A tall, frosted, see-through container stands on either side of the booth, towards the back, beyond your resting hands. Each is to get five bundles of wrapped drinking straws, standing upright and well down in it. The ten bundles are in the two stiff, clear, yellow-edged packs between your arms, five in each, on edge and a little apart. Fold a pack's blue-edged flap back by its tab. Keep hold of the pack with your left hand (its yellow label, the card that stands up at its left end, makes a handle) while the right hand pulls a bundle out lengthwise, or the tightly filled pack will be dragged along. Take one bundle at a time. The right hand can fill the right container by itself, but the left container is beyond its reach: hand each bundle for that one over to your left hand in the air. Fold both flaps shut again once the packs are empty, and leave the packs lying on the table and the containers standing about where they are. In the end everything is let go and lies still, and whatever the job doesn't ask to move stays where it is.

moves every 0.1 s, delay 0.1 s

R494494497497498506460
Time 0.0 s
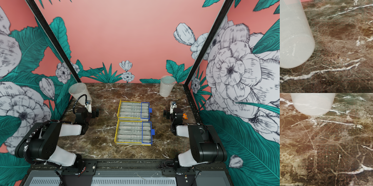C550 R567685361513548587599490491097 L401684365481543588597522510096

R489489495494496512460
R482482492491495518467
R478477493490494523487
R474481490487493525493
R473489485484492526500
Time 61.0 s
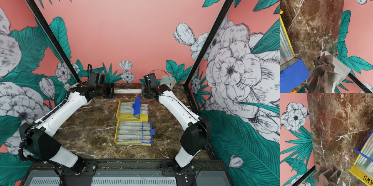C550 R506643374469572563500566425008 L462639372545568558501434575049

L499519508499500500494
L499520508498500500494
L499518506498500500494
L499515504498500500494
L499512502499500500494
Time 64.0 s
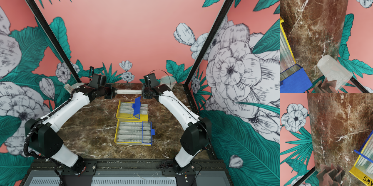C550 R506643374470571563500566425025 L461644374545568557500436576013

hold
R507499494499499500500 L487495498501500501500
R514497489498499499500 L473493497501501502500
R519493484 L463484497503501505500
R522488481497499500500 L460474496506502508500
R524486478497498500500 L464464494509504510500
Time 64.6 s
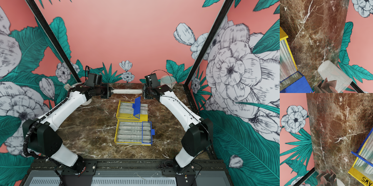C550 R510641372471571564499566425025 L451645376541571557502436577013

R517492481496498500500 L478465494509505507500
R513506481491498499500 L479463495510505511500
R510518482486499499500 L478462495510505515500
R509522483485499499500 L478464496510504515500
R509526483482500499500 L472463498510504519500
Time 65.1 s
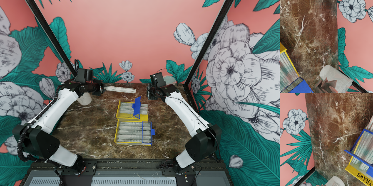C550 R515640368471575560498562422025 L442633377536569563515429569013

R508530484480500500500 L468465498510504522500
R505526487483500500500 L474471498508503518500
R505525486482500500500 L473473499508503519500
R505523485482501501500 L472475499507503520500
R505520486484501501500 L474476500506502518500
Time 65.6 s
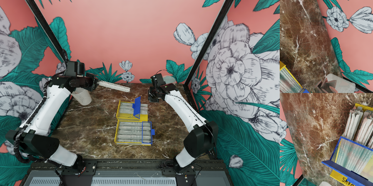C550 R517648365473583548499550413025 L433622377527567569531426560013

R506524485482501501500 L472472502508502519500
R506527483481501500500 L470474502508503521500
R505523485483501500500 L474480502506502519500
R505526483481501500500 L471477503507503520500
R504527483480501501500 L469476503508503522500
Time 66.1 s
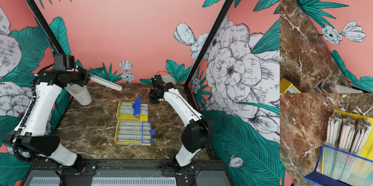C550 R519656362474590535497536407025 L423610378516563576548428550013

R504523485482501501500 L474480503507502518500
R502527484481502501500 L472477504508502520500
R501530482480502501500 L471474506510503521500
R500525484482502501500 L474476506510503518500
R495530484482501500500 L470475507511503520500
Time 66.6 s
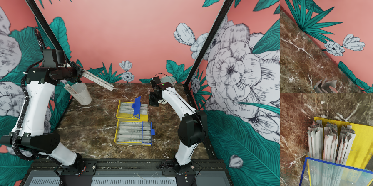C550 R520665359475595521496520402025 L413602380507558581564435541013

R490532485482501500500 L469470508513505522500
R489532488484501500500 L464463509516505525500
R489531490486501500500 L461459508518506526500
R491523490488501500500 L462460509518507527500
R492516491490501501500 L463459509519507527500
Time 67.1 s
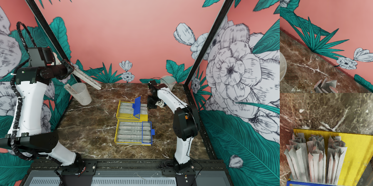C550 R518677358476597508495507400025 L398596382496551586580450533013

R494510492492501501500 L463463511518508527500
R496506492493501501500 L465469513516508526500
R496504491493501501500 L473476511513507522500
R497503490493500501500 L478485511509506518500
R497504490493500501500 L482493512506505514500
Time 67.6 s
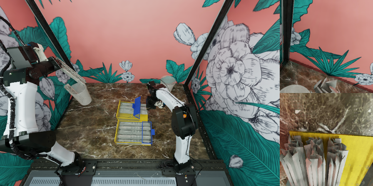C550 R517679359476597507495506400025 L382587384490535593594471521013

R497504489493500501500 L482498511504504511500
R498504490493500500500 L483499510504503509500
R499503491495500500500 L487498509504503507500
R501501493497500500500 L490496508504502506500
R501500496 L492497508504502506500
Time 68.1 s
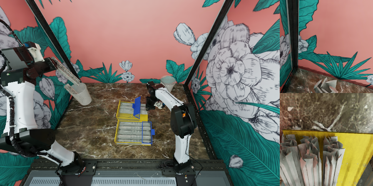C550 R515680357475597503495501400025 L376588386490534593596479518013

R502500497 L491497507504502505500
R502500498 L491497507504501505500
L490497507503501505500
L493498507503501504500
L496498507503501503500
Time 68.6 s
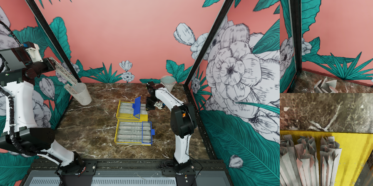C550 R515680357475597502495500400025 L373589386489534594597483517013

L498494505504501503500
L499492504504501502500
R500498501 L499492504504500502500
R500498502 L499493504504500502500
R500497502 L499493504504500502500
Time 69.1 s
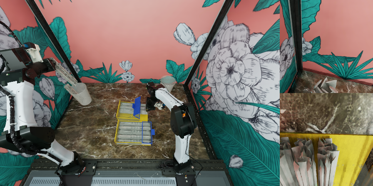C550 R516680356475597501495499400025 L372589387490533594597484516013

R500498501 L499496503503500501500
R500498501 L500499502
R500498501
R501498501
R501498500
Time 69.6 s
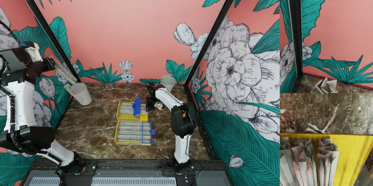C550 R516680356475597501495499400025 L372588388489530595598485516013

R500498500
hold
hold
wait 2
L498511504497500499504
L496522508495500498500
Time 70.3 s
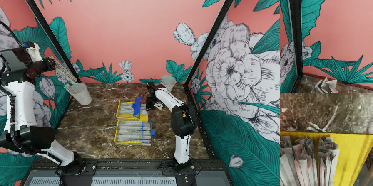C550 R516680356475597501495500400025 L372588388489530595598485516012

L497535514492501498500
L499546520489501499500
L500547522489501501500
L502549516492501504500
L506548510495501507500
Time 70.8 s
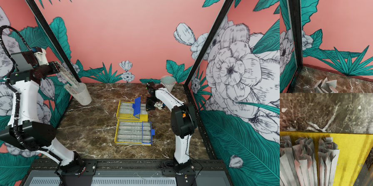C550 R516680356475597501495500400025 L371601393491540591597485517012

L505537505498500509500
L505520501503500511500
L505506499509500513500
L506507498510500513500
L504498500509500511500
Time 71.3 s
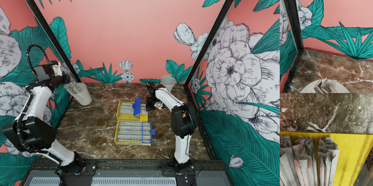C550 R516680356475597501495500400025 L374627394490548587598493516012

L502503504508499510500
L501508504508499510500
L503520502506499510500
L499524501505499508500
L494520502505499506500
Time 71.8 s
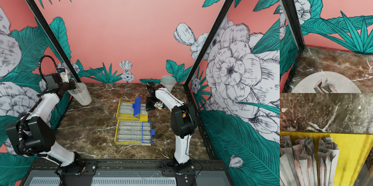C550 R516680356475597501495500400025 L376641394486547587599500515012

L491512503506498505500
L493508504506499504500
L495510505504500503500
L490508503503500499500
L484507502503500496500
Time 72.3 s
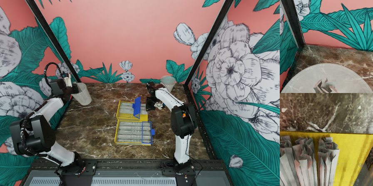C550 R516680356475597501495500400025 L375646394486542589599501515012

L480507500502500493500
L480508500502500491500
L489508501501501492500
L496507502500501494500
L500507502499501496514
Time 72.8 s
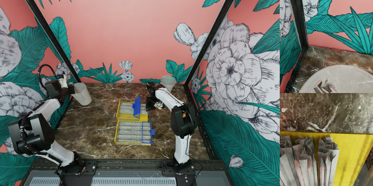C550 R516680356475597501495500400025 L368647393487540591599495516012

L500507502499501497511
L500506502499500498507
L499506502
L498506501
L499503501
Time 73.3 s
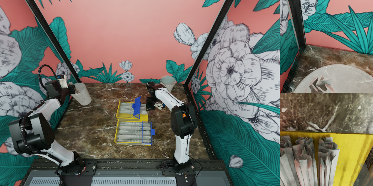C550 R516680356475597501495500400025 L369648394489541590599493516023

L499480500
L500458499
L501443492499501501500
L503435483498501501500
L513457467493503501500
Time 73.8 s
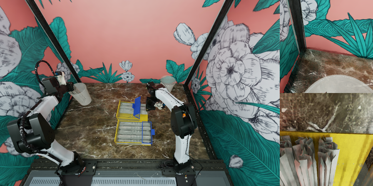C550 R516680356475597501495500400025 L368640395489541590598493516023

L522477457490504501500
L529495452487505501500
L525503462488505501500
L530514469487504501512
L539519476487504501512
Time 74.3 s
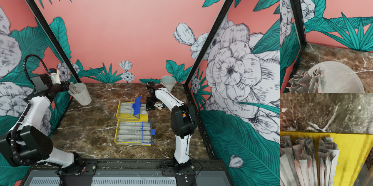C550 R516680356475597501495500400026 L373631383491548587599494514028

L547522476487503501507
L533513479491501502500
L528509478492500502500
L529509478492499502500
L536513476491499502500
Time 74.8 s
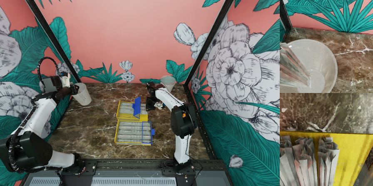C550 R516680356475597501495500400026 L387637378495557582599495509034

L531510480492500502500
L528510479492499502500
L528511479492498502500
L534515475490499503500
L528511478492500502500
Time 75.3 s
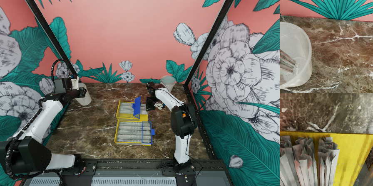C550 R516680356475597501495500400026 L402642374498564577600497506034

L524512478491499502500
L524515478491498503500
L531519477489498503500
L527517479490499503500
L525515479491498503500
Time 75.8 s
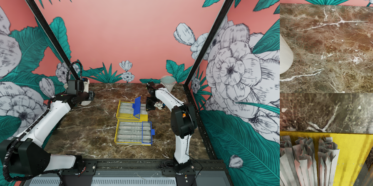C550 R516680356475597501495500400026 L417647370500570571600497502034

L526515480491498503500
L532516479490499504500
L523514483491499504500
L520516484490498504500
L521514484490498504500
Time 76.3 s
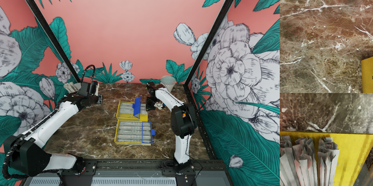C550 R516680356475597501495500400026 L431653364502577564600498499034

L529514483490498504500
L524509485492499504500
L521512487492499503500
L521515489491498503500
L525518489490499503500
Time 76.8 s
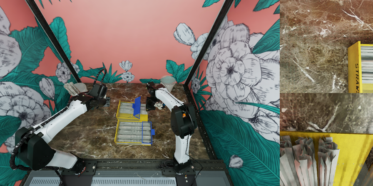C550 R516680356475597501495500400026 L443659361503583556600498498034

L521514489492500503500
L515512489492499504500
L511509490493499504500
L512509491493500504500
L510510489493501504500
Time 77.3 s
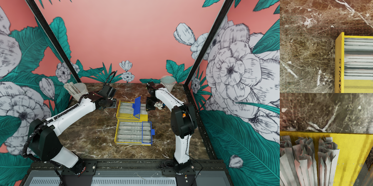C550 R516680356475597501495500400026 L453665360504587549600497496034

L506508490494500504500
L505506490495500504500
L505505491495501504500
L505504491495501504500
L504504491495501504500
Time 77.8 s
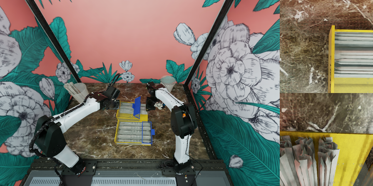C550 R516680356475597501495500400026 L456668359504589546600498496034

L505504490495501504500
L503503490495501503500
L500502490495501503500
L498500491496500503500
L497499491497500504500
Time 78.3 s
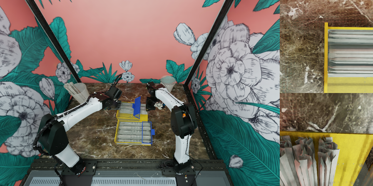C550 R516680356475597501495500400026 L458670358504590544600498495034

L497499492497500504500
L497499492497501504500
L497500493497501504500
L497501495498500503500
L497501497499500503500
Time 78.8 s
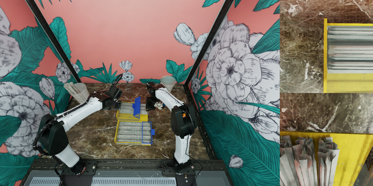C550 R516680356475597501495500400026 L458670357503591542600499495034

L497501499
L498500500
hold
hold
hold
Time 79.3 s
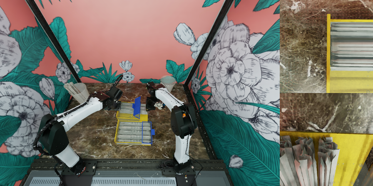C550 R516680356475597501495500400026 L457670356501591541600501495034

hold
R502504499500501505500
R504507498500501510500
R498513496499501509500 L498512506
R492513496499500507500 L496523512
R487505500502499505500 L496523511
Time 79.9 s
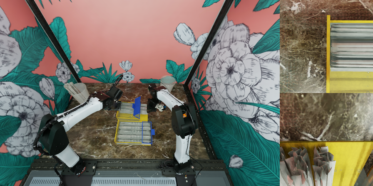C550 R517684355471596499492497400026 L458670357501591542600501495034

R485512500502499504500 L498526509
R485519499501499503500 L499520508
R486523499 L501517508
R487523501 L500517506
R490522500 L498515504
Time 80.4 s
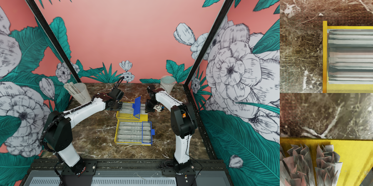C550 R513687356469595503493501400026 L459676360501591543600501495034

R492522498 L497515503
R493520496 L496514502
R493519496 L495514503
R493520496 L495515502
R493520497 L495514502
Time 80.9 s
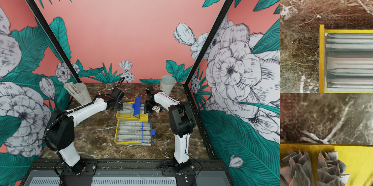C550 R512691357468595503493501400026 L459679362501590543600501495034

R494517497 L495512501
R495514497 L495511500
R496512498499500502495 L495510499498500500495
R496511497499500501495 L495509499498500500495
R496511497499500501495 L495510498498500500495
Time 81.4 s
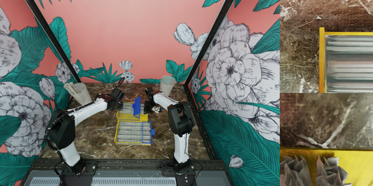C550 R511693357468595503493501400023 L459680362501590543600501495032

R496510497499500501495 L495510498498500500495
R497509498499500501495 L496508498498500500495
R498506499499500501495 L499504499498500499495
R499503499499500501495 L501501500499501499495
R499503499499500500495 L501500500499501499495
